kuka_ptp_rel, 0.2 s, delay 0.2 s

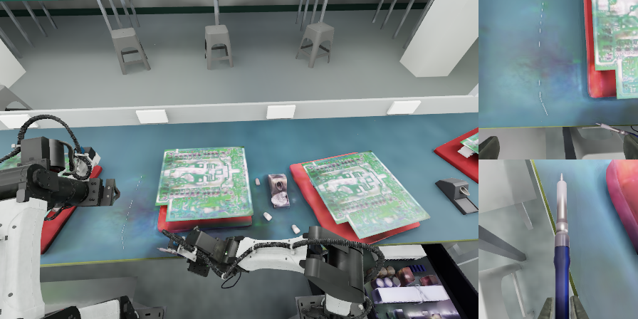R joints 70 105 63 -8 0 -4, 165 128 67, 23 61 -76, 95 -30 5, 12. L joints 12 77 98 -84 6 12, 275 351 297, 45 -1 -89, -2 -100 0, 94. Camera -62 -18 830, 64 -4 -77, -6 -100 0

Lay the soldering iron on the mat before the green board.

R: PTP_REL {A1 -1.96, A2 4.73, A3 2.11, A4 2.29, A5 -2.50, A6 -2.81}
R: GRIP(0.0)
